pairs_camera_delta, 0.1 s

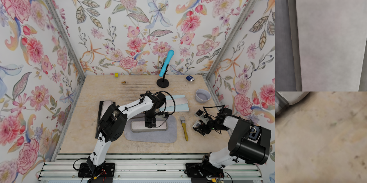R 417 232 896, -40 22 89, 72 -53 45, 81. L 78 195 865, 1 62 78, 2 78 -62, 91. Camera 863, -1 -64 -77

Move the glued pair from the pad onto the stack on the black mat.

R: position x=+0 y=+0 z=+0 rotation rx=-0.1 ry=+0.0 rz=+0.0 grip=+1 | L: position x=-3 y=+8 z=+1 rotation rx=-1.5 ry=-0.6 rz=+1.1 grip=+1
